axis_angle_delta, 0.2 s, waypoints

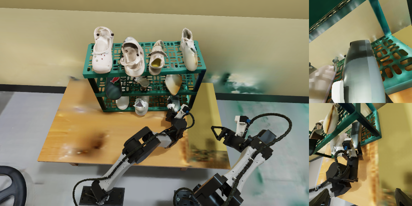R 271 -315 241, 73 48 -49, 7 -76 -65, 93. L 480 -123 93, 99 8 -8, 2 -85 -53, 46. Camera -89 -14 998, 55 1 -83, 4 -100 2

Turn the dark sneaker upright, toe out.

right position: 0.7 3.4 -0.2; rotation: 0.97 -0.01 0.24 8.2
left position: 0.0 0.1 3.0; rotation: 0.87 -0.46 -0.14 5.3; gripper: 0.0
